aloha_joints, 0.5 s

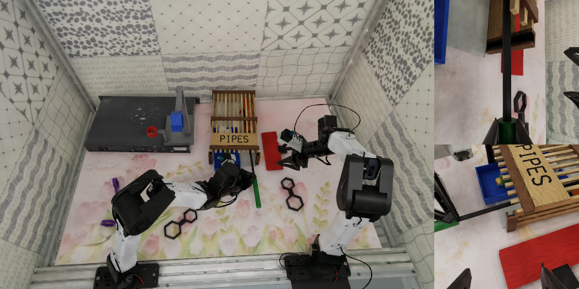R joints -11 101 68 -47 -49 -77, 360 -242 108, 24 72 -65, 94 -33 -1, 67. L joints -55 115 58 29 1 -71, 302 -129 61, 48 -73 -49, 1 -55 83, 17. Camera -138 5 928, 57 -1 -82, -5 -100 -2
[-0.955, 2.014, 1.013, 0.500, 0.018, -1.237, 0.18, -0.189, 1.756, 1.188, -0.813, -0.861, -1.341, 0.74]

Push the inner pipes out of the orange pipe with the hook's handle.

[-0.907, 2.001, 1.033, 0.432, 0.063, -1.190, 0.00, -0.189, 1.756, 1.188, -0.813, -0.861, -1.341, 0.74]
